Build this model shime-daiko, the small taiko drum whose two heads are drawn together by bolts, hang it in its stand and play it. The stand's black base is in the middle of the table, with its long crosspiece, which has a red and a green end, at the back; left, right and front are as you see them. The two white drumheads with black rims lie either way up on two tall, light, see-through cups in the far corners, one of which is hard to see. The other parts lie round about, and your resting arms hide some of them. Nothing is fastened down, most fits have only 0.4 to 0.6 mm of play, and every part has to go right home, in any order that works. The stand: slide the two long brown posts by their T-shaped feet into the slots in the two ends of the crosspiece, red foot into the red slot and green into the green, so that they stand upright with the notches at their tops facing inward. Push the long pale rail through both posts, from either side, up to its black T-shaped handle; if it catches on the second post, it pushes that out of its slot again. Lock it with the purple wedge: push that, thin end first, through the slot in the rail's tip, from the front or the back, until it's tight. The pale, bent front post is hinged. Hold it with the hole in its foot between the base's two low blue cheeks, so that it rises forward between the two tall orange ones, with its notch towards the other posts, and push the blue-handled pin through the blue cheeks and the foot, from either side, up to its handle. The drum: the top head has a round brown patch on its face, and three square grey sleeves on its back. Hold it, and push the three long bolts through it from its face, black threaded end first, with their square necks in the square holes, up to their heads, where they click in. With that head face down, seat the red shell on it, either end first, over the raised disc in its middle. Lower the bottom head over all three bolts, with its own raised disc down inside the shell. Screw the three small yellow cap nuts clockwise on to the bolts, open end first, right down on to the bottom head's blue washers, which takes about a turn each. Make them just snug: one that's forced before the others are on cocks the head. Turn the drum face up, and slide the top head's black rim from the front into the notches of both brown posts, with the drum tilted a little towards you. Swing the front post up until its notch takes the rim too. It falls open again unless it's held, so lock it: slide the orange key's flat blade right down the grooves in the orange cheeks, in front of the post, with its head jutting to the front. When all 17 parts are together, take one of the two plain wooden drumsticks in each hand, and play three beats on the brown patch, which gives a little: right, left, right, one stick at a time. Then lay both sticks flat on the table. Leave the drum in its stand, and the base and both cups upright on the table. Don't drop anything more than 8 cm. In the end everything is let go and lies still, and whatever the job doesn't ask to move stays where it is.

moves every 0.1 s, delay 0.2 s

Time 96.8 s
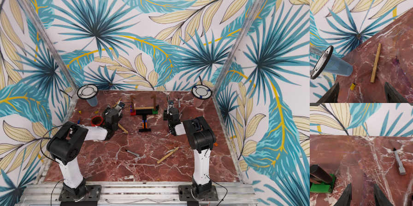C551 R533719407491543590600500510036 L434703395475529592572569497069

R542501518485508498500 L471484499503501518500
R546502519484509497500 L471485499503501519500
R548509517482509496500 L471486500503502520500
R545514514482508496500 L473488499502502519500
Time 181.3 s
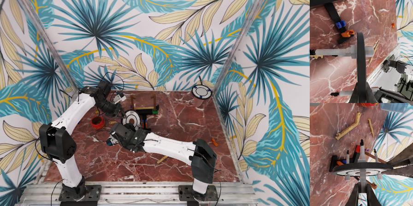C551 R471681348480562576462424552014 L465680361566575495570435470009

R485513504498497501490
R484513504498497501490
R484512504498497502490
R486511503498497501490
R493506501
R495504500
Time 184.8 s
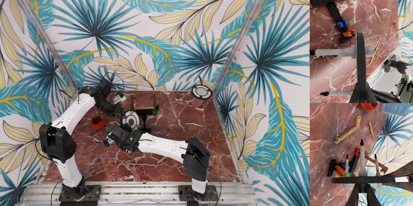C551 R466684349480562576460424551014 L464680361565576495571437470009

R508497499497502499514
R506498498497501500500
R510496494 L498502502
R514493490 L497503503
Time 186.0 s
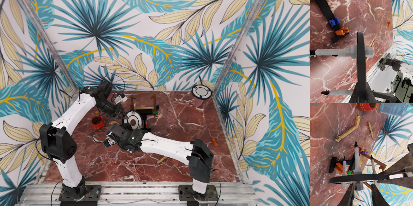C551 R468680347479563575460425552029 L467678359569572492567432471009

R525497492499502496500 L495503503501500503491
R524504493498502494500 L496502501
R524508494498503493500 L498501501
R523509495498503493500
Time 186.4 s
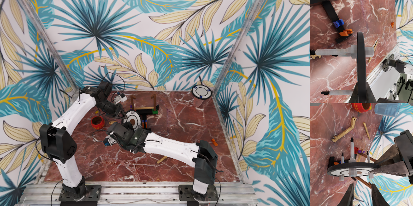C551 R469675345476561576463422551029 L466680360566575494570435469009

R523509495498503493500
R523509496498503493500
R523509496498503493500
R521508497498502493500
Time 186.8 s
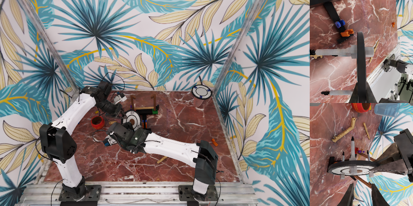C551 R469675345476561576463422551029 L465680360566575494570436469009

R516505498499502494500
R511503500499502496500
R506503501500501497500
R503502501
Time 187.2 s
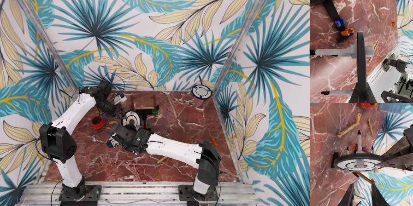C551 R473676343480563575460425553029 L465680360566575493570436470009

hold
hold
hold
hold
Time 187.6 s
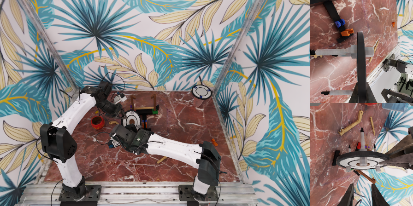C551 R474677343481564575459426553029 L465680360566575493570436470009

R512493506502504500540 L495496497502500504491
R524485511505508500540 L489492494504500508491
R535479516507511500522 L484489491506500512491
R530482513506510501500 L485489491507501511491
R530482513506510500500 L483485489508501513491
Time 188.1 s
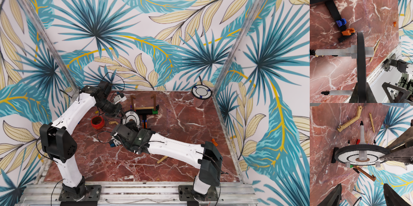C551 R478675345484562577461425553069 L464680360564577493572438470009

R532484513506511500500 L481482488510501514491
R537483515507512499500 L479480488511501516491
R529486512505510499500 L483483488509502513491
R529484512506510500500 L483484488509502514491
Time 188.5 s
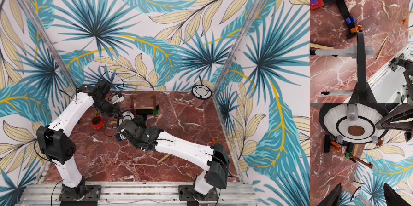C551 R488668349492556582467421551069 L459678359555584497579447467009

R530483513506511500500 L482486487509502515491
R537480515507512500500 L479485486510502518491
R529483512506510500500 L483485489509502514491
R529484512506510499500 L481484489510501515491
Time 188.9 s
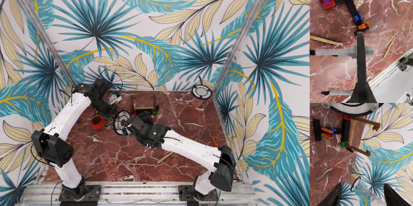C551 R498663353501551586472418549069 L455675356545589501584459464009

R530485513506510498500 L478486489510501516491
R536484516507512498500 L475486487510501518491
R529486512506509498500 L480488489509501514491
R528486514507509499500 L478490490510501515491
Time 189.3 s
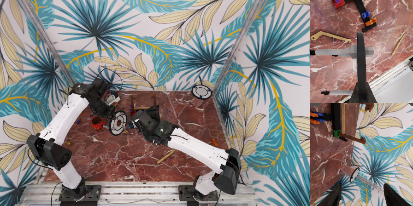C551 R508658357510546588478415547069 L451672354534594506587471461009

R529487517507509499500 L476493490510501516491
R534487521508511499500 L473496488510501519491
R525488517507508500500 L477499489508501516491
R522494519508508500500 L477505490508501517491
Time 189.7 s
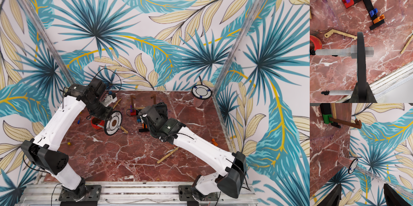C551 R519654361520541589482412545069 L446669351523596512589484458009

R523501524509509501500 L477509492509500518491
R528506529509511500500 L475512492510500519491
R528509532511512501500 L476512496513500520491
R523510533512511502500 L476512500514500520491
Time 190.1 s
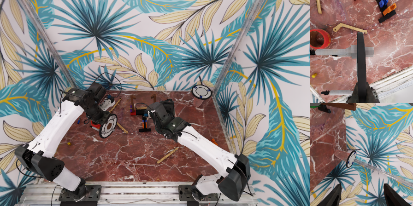C551 R529655366530536588485410541069 L441671347511598515590496456009

R519515534512510502500 L478513502515500520491
R510510527510507501500 L482508506513499516491
R509513528510507501500 L482508506514499516491
R511514529511508502500 L481509507515498517491
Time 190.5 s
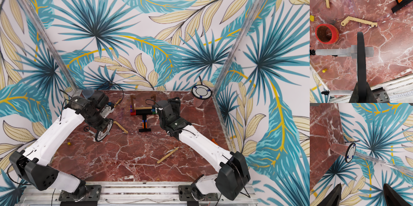C551 R539660374542529586489407536069 L437677343497598520588512453009

R516521533511510502500 L479513503515498519491
R513516526509508501500 L482507505513498516491
R511515526510508501500 L482506507515497516491
R512514527511509502500 L481507507516497517491
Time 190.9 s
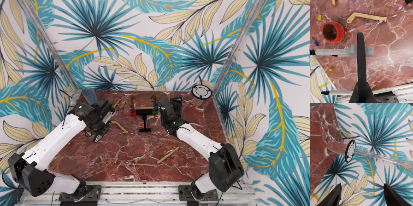C551 R544667381550523583492405531069 L434682342487596525584524452009

R516521532512511502500 L479512504516498519491
R514519524509508501500 L481506505514497516491
R514518523509508501500 L481504507516497517491
R515516525511509502500 L481505508517497518491
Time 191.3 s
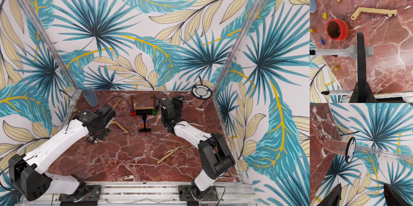C551 R550674389559517579494403525069 L432688340476592530580536452009

R518521531512511502500 L479509504517498520491
R514515525510508501500 L480504505515497517491
R513510525512508502500 L480502506517497517491
R513507527514508503500 L480502507519497518491
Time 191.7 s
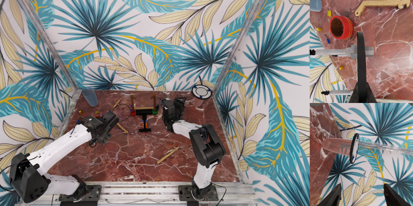C551 R556683395567513573495402521069 L430693339466587535574548453009

R516514533515510502500 L479507504519498520491
R514514525511508501500 L481502505516498517491
R515515524510508501500 L481500507517498517491
R515513525512509502500 L480500507519498519491
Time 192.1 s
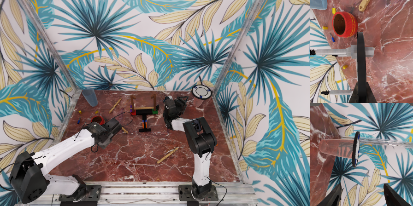C551 R561689402574507567497401513069 L427698338457581541568558455009

R517517532513510502500 L478507503518499522491
R514517524510508501500 L481502503516499519491
R514510517506504500500 L480505504518499522491
R513501515505500501500 L478508504521500525491
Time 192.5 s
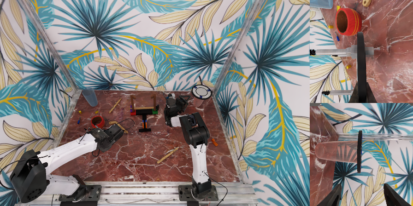C551 R566695409580502560499400506069 L424703337450573546561568459009

R508496514505499501500 L479505503518500523491
R509499516504498501500 L479503503518500523491
R507503516503497500500 L483497506521501521491
R507505517502496500500 L482500503520502523491
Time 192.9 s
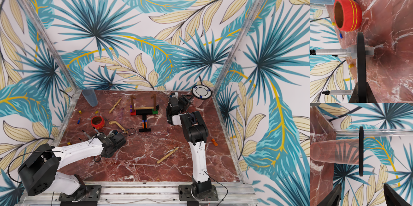C551 R572695411583501555499400503069 L421710336440563550550578463009

R503507516501495500500 L484495502517502520491
R500507514501495500500 L486491504518502518491
R496507513501495500500 L488488505518503516491
R495507512501495500500 L487490503516504517491
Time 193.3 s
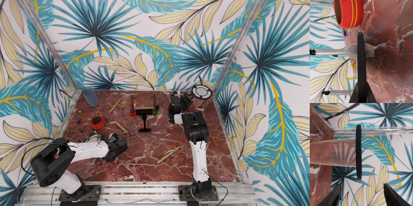C551 R575694413584500554499400501069 L418715336433552553541586468009

R495507511501495500500 L487491501514504517491
R495507511500495500500 L488490501514505517491
R496506509501496500500 L489490501514505517491
R498503506 L489489501513506517491
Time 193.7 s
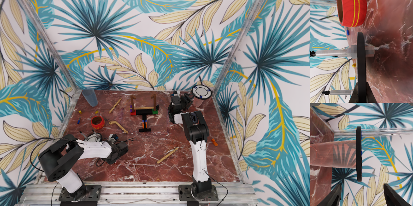C551 R575695414583500556499400501069 L417718336429544555536590473009

R499500503 L491487501512505514491
R500498501 L492485501511506512491
R501497500 L493484501510506511491
R501498499 L493483501509506512491
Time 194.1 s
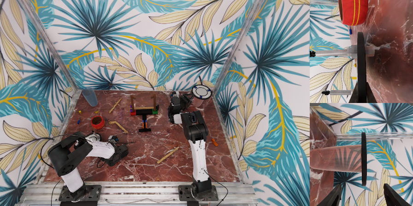C551 R574697416581500558499400501069 L415719336427538556530592477009

L494483502508506511491
L494483502508506512491
L495484502507506511491
L497484504507505509491
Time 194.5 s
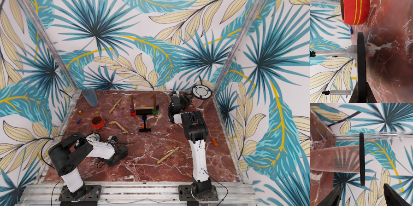C551 R574696416581499558499400500069 L415719335427536557530593479009

L498485505506504508491
L499488505504503507491
L499490504503502505491
L500494502502502504491
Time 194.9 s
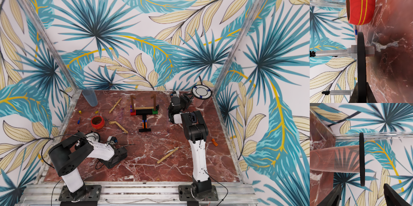C551 R574696416581499558499400500069 L414717335427530561524595482009

L500497502
hold
hold
hold
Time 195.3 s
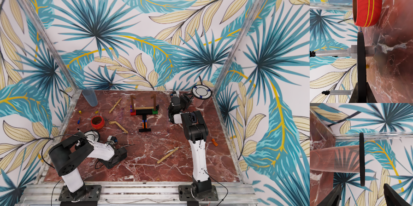C551 R574696416581499558499400500069 L414715336427525563520597484009

hold
hold
hold
hold
R504500503 L500506500
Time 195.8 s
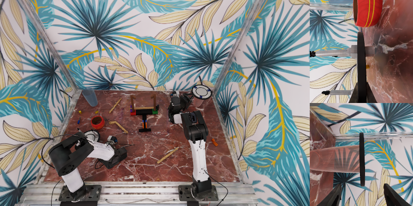C551 R574696416581499558499400500069 L414715336427525563519597484009

R509500506 L500511500
R512500510 L500515499
R514500513 L501516500
R511500516 L501516501
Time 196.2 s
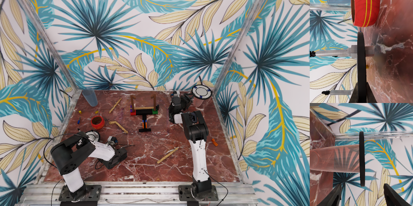C551 R575696416582499557499400500069 L414717336427525563518597483009

R510503516 L501516501
R509505516497498499500 L501511501
R509506517497498499500 L502507501
R505505514498497499500 L502503501501500498521
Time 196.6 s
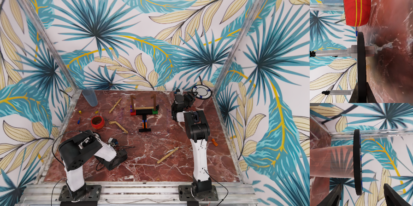C551 R581694418583499556499400499069 L413722336427525563517597482009

R501505510498497500500 L501501501501500498521
R498505507498497500500 L501501500500500498517
R497504506498498500500
R497503506
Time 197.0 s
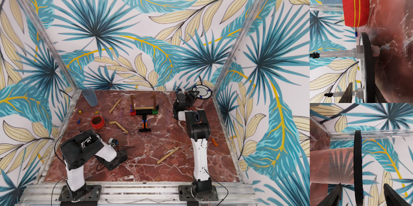C551 R583695421583499556499400500069 L414722336427524564517597483028

R497503506
R497503505 L500501500500499498531
R498503503 L500501500500499498531
R498503502 L500501499500499498516
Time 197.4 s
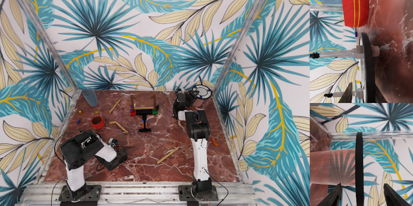C551 R583695422582499557499400501069 L414722336427524564518597483035

hold
hold
L500502499
L500502499
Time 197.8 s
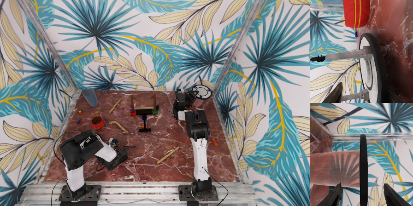C551 R583696422582500557499400502069 L414722336427525564518597484058

hold
hold
hold
L506498495
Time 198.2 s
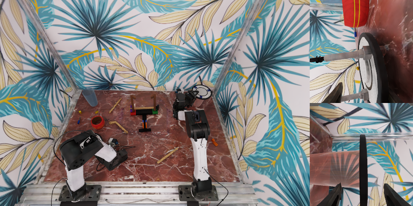C551 R583696422582500557499400501069 L414723336427526564520597484058

L512496491
L511496492
L508497489
L504496487498499503500
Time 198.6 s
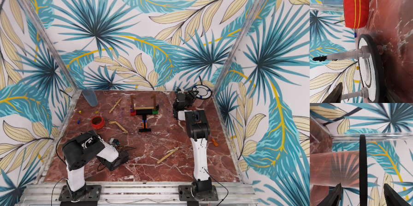C551 R583696422582500557499400501069 L417722335428526564521596485058

L506497487498500503500
L504497490498499503500
L501497491498498503500
L501498492497498503500
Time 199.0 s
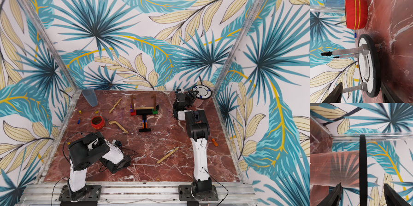C551 R583696422582500557499400501069 L420721332429526565522596485058

L503499491497499503500
L504499491497499503500
L504499491497499504500
L501499492497499504500
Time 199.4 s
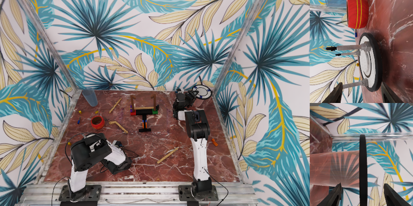C551 R583696422582500557499400501069 L421720331429526565522596486058

L499500494497499504500
L497500495497499504500
L497501496497499504500
L498501497497499504500
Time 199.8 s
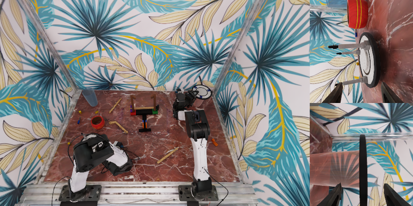C551 R583696422582500557499400501069 L423720330428526565522596486058

L498501497497499504500
L499501498497500503500
hold
hold
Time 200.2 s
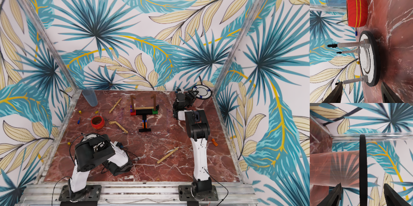C551 R583696422582500557499400501069 L422720329427525564520597485058

hold
R500499500500499500460 L499485499496498496463
R500499500500499500460 L499471499494497492463
R500499499500500500460 L499461500493496488480
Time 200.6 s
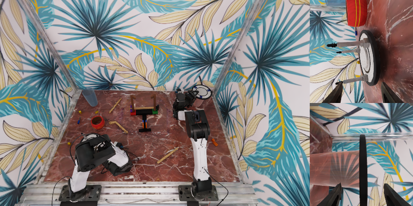C551 R583696422582500557499400501060 L422720329427526563520597483050

R500499499500500500469 L497457503492495487500
R500499499500500500478 L494458505489495489500
R500499499500500500492 L494462506489496491500
R500500499500500500492 L490468515489496490500
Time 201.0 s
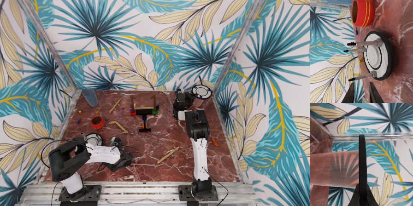C551 R583696422582500557499400501009 L423708329430539559534592481022

R500500499500500500492 L487474525488497489500
L486480529490497489500
L491486537492499486500
L494492543493500485500
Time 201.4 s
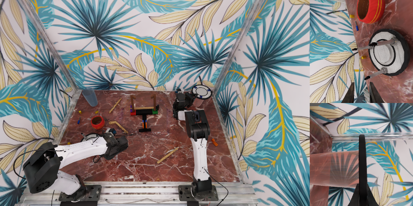C551 R583696422582500557499400501009 L418698333430553548546585474022

L494495546495500484500
L495495550497501483500
L496497553497501482500
L496498553498500483500
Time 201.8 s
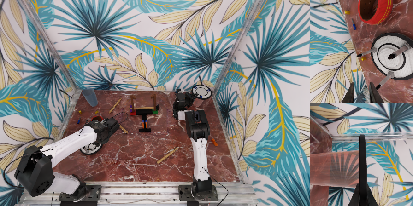C551 R583696422582500557499400501009 L412695343434566537558575468022

L495497554499500482500
L494497554500500482500
L493496553500499483500
L492497554500499483500
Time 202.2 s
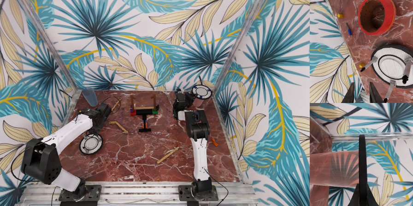C551 R583696422582500557499400501009 L408696355443578526569562464022

L491498553499498483500
L489499548499498484500
L489507544499497484500
L491514539498498484500
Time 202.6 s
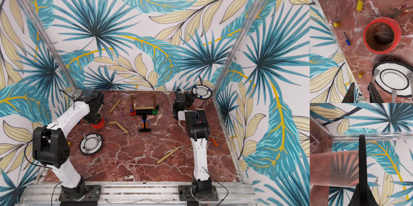C551 R583696422582500557499400501009 L404697369455587518580549464022

L492517536498498484500
L495510528501499489500
L498509519503499490500
L501508514504499492500
